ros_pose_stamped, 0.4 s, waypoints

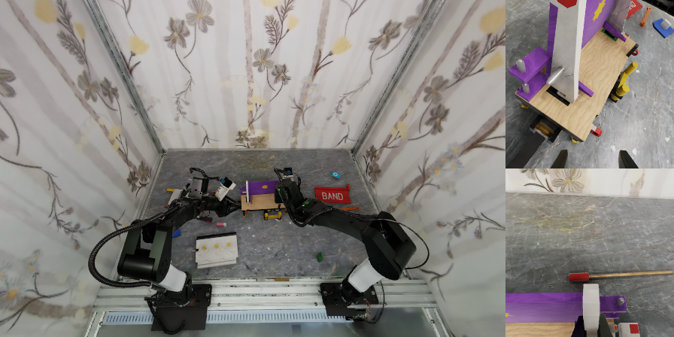R 388 -87 145, 84 5 -54, 7 -100 2, 9. L 318 126 113, 26 -79 -55, -78 -51 36, 37. Camera -127 63 893, 64 -2 -77, -1 -100 1
right_pose: {position: {x: 0.3879, y: -0.0870, z: 0.1449}, orientation: {x: -0.875, y: -0.035, z: -0.482, w: 0.009}}
right_gripper: {position: 0.0094}
left_pose: {position: {x: 0.3182, y: 0.1256, z: 0.1130}, orientation: {x: 0.809, y: -0.347, z: 0.313, w: 0.355}}
left_gripper: {position: 0.0373}

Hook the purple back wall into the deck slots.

right_pose: {position: {x: 0.3966, y: -0.0850, z: 0.1555}, orientation: {x: -0.866, y: -0.025, z: -0.499, w: 0.013}}
right_gripper: {position: 0.0000}
left_pose: {position: {x: 0.3182, y: 0.1257, z: 0.1133}, orientation: {x: 0.809, y: -0.347, z: 0.313, w: 0.356}}
left_gripper: {position: 0.0381}
